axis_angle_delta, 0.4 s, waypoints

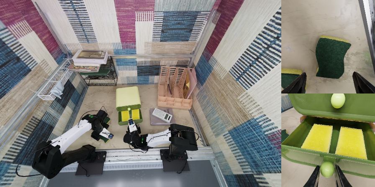R 199 13 119, 89 28 -36, 31 -95 1, 23. L 150 243 70, -1 2 -100, -89 46 2, 82. Camera -123 -54 893, 63 -2 -77, -3 -100 0

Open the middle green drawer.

right position: -4.8 -1.7 0.0; rotation: -0.22 -0.40 -0.89 2.2; gripper: 1.9
left position: 0.9 -2.2 4.2; rotation: 0.13 -0.08 -0.99 13.6; gripper: 8.2
